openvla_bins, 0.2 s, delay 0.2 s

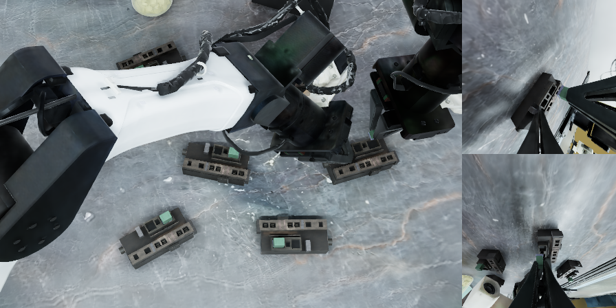R 194 -34 699, -22 42 88, 27 89 -36, 10. L 152 1 720, 67 40 63, 68 1 -73, 0. Camera 701, 1 -37 -93

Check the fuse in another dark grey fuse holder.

128 119 106 139 124 130 7 128 128 128 128 128 127 0
